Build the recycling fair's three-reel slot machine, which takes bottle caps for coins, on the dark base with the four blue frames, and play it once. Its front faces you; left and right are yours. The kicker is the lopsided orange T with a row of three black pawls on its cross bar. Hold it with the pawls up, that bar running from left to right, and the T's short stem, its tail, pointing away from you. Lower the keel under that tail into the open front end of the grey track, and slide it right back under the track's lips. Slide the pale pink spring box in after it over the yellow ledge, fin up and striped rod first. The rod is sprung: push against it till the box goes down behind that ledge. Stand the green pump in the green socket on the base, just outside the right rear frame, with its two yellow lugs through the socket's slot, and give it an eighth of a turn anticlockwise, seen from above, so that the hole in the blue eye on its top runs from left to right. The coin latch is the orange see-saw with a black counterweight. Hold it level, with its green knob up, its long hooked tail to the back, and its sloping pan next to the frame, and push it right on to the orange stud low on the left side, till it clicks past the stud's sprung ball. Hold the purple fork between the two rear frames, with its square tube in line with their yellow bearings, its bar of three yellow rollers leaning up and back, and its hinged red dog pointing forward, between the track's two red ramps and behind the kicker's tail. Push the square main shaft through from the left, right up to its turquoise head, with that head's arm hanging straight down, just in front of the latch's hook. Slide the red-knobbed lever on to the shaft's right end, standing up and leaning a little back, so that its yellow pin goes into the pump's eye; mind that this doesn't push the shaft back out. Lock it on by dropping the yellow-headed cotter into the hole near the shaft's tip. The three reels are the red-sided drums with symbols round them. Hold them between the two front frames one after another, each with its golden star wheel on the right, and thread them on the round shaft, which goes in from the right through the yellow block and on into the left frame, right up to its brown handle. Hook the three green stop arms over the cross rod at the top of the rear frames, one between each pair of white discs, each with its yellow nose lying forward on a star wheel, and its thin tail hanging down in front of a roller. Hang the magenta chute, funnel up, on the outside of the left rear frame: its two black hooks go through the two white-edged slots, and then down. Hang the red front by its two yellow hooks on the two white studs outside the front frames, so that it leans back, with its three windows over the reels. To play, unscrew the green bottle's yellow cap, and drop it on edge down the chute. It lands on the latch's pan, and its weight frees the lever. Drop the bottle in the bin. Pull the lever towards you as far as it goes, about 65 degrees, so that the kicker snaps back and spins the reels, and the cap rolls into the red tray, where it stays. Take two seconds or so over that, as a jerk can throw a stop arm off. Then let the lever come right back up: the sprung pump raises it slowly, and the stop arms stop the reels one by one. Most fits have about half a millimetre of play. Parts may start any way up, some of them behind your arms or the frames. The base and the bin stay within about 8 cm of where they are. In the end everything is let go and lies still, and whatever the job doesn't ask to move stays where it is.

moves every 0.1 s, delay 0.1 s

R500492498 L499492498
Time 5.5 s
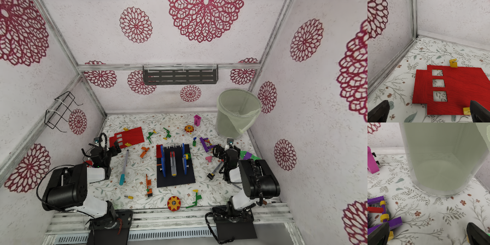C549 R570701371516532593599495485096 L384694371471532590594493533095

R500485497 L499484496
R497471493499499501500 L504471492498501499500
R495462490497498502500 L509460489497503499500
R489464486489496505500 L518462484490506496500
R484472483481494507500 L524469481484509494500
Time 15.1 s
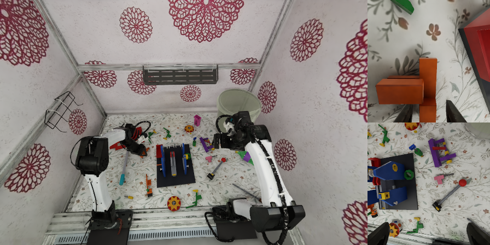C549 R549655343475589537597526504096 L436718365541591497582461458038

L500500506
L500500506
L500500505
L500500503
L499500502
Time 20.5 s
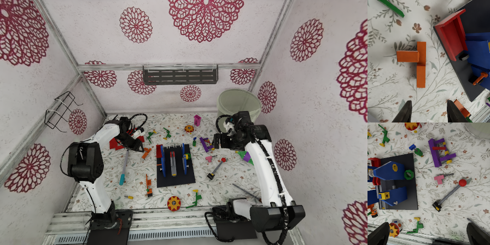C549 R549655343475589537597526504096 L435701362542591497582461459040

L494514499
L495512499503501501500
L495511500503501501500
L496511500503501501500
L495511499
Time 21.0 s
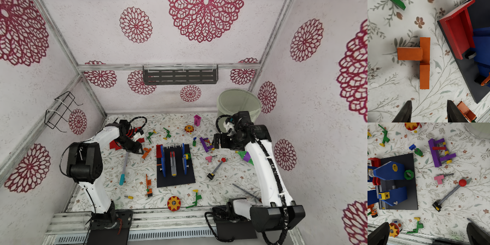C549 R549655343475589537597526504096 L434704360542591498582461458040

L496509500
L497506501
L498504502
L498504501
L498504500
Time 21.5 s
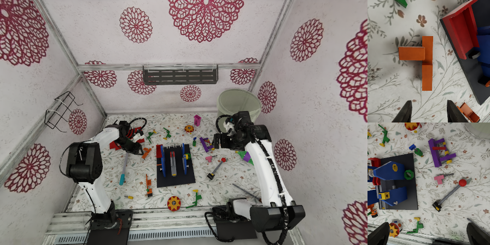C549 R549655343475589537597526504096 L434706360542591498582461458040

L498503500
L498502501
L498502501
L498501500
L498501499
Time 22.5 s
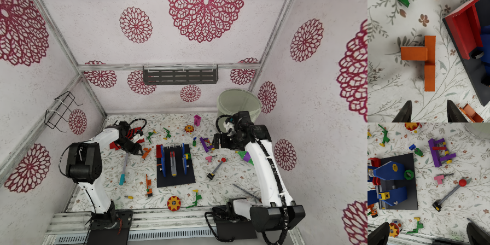C549 R549655343475589537597526504096 L433707360541591499582463457040

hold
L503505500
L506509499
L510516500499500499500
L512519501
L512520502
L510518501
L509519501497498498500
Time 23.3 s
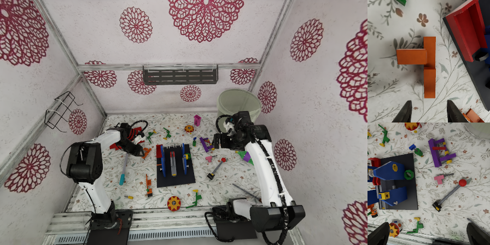C549 R549655343475589537597526504096 L434710360541591501582463456040

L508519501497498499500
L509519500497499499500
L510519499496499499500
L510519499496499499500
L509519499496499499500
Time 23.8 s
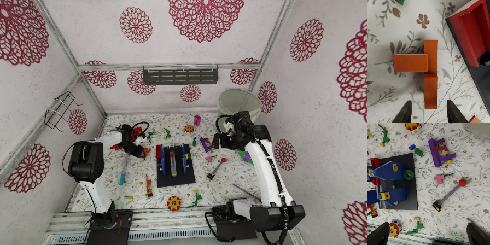C549 R549655343475589537597526504096 L436714361541591502582464456040

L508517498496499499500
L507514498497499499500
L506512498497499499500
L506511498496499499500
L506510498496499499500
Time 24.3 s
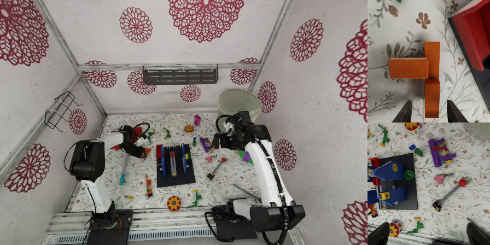C549 R549655343475589537597526504096 L437716361541591502582464456040

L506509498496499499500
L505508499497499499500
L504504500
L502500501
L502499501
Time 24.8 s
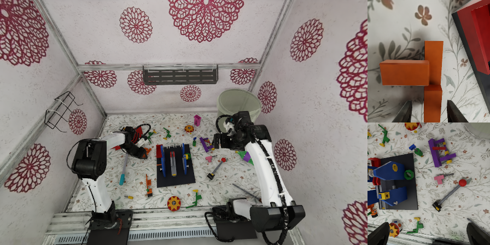C549 R549655343475589537597526504096 L437719360541591499583462458040

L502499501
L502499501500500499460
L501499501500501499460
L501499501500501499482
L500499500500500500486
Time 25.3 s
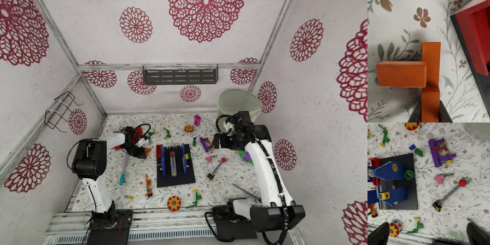C549 R549655343475589537597526504096 L438718360542591499582461458016

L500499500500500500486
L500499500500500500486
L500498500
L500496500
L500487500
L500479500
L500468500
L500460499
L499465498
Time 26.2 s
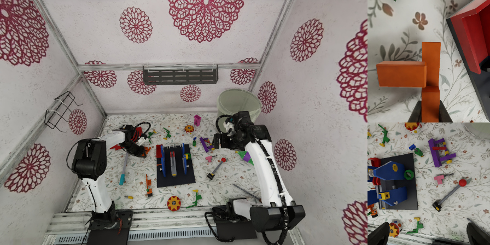C549 R549655343475589537597526504096 L438715361542591498582461459016

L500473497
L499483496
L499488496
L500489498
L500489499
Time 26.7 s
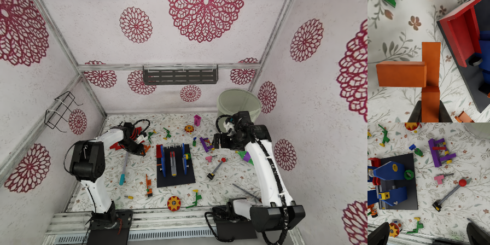C549 R549655343475589537597526504096 L438710360542591497582461459016

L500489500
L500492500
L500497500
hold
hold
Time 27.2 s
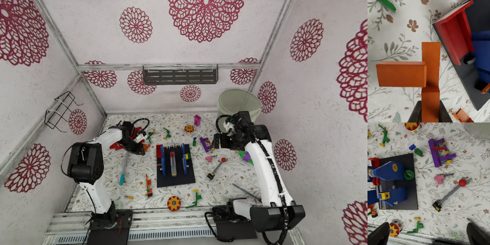C549 R549655343475589537597526504096 L438707360542591499582461458016

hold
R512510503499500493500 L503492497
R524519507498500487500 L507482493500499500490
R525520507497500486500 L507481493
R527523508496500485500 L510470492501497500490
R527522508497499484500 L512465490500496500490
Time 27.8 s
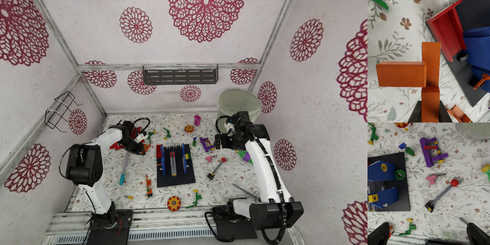C549 R553658345483592536598517503096 L440703358542591499582461458016

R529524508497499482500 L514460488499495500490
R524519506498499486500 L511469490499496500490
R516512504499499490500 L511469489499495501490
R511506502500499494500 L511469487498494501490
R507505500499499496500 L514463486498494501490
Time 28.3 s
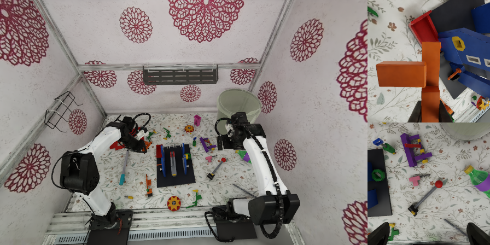C549 R559664347496594534600503504096 L446689354543590501583461461016

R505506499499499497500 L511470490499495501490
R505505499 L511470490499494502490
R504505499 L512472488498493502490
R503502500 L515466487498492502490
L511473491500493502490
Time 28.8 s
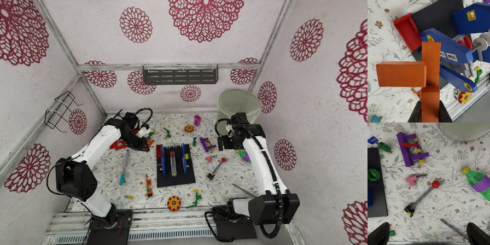C549 R560665347498594534600500505096 L453676349544590502584460465016

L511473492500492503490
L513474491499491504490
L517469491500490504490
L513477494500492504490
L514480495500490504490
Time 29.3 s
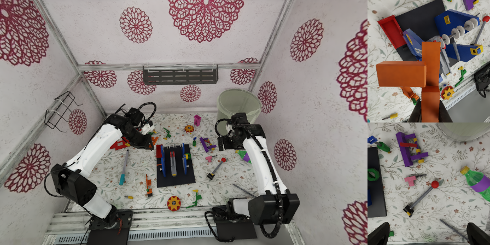C549 R561665347498594534600500505096 L461664345544590505586459468016

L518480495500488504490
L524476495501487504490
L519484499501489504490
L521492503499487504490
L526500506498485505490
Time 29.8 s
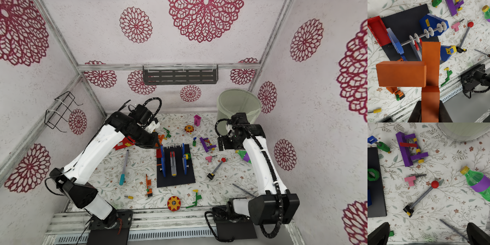C549 R561665347498594534600500505096 L472653340544589509588459475016

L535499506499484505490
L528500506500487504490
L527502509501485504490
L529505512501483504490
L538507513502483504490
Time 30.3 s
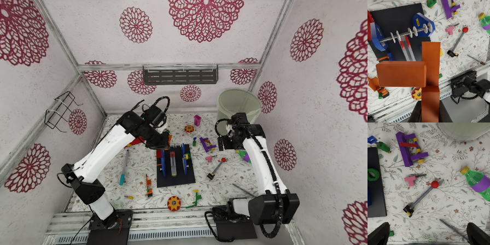C549 R561665347498594534600500505096 L484651339541590512591461487016

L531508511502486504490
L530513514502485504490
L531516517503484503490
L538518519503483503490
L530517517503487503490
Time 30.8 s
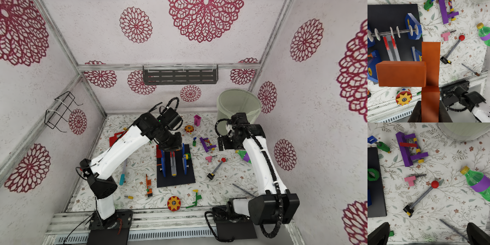C549 R561665347498594534600500505096 L498654338537592514593463499016

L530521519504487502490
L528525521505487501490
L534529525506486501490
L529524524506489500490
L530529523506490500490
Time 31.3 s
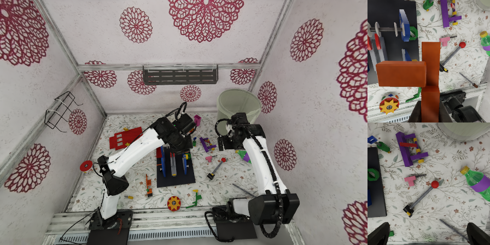C549 R561665347498594534600500505096 L507662340533593517593465508016

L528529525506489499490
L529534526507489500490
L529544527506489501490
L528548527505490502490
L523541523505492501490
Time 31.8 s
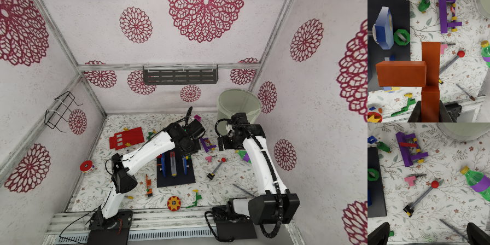C549 R561665347498594534600500505096 L516672344532593520592465515016

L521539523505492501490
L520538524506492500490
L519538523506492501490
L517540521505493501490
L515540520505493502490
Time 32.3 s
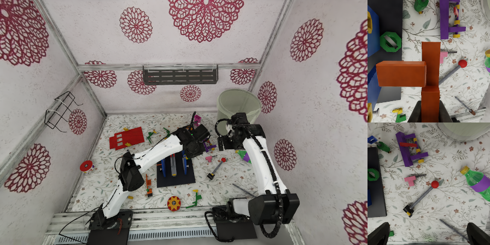C549 R561665347498594534600500505096 L523683348531593522591465520016

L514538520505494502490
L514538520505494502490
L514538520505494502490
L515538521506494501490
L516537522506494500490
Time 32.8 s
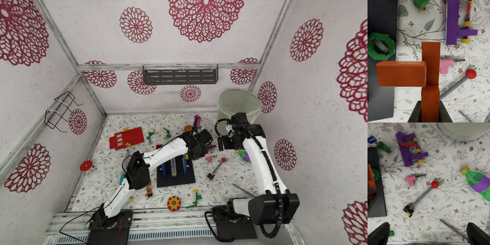C549 R561665347498594534600500505096 L527696351528593522591467524016

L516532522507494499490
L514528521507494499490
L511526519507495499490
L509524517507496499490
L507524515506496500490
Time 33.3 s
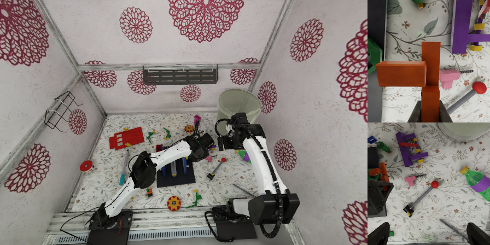C549 R561665347498594534600500505096 L530706354528593524590466527016

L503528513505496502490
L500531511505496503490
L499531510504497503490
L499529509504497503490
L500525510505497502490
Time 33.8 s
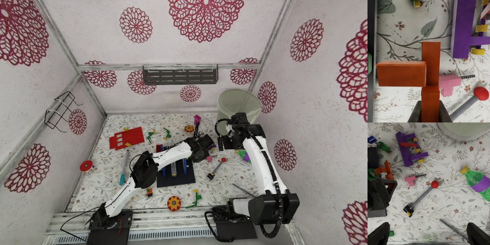C549 R561665347498594534600500505096 L531710355529592525590465527016

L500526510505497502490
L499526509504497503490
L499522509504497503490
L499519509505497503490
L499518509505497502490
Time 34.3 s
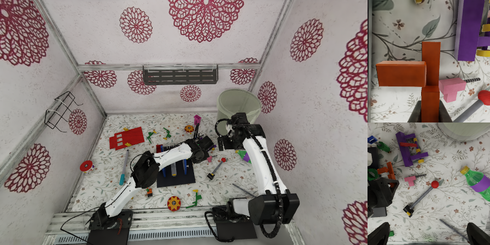C549 R561665347498594534600500505096 L532713356529592525590465527016

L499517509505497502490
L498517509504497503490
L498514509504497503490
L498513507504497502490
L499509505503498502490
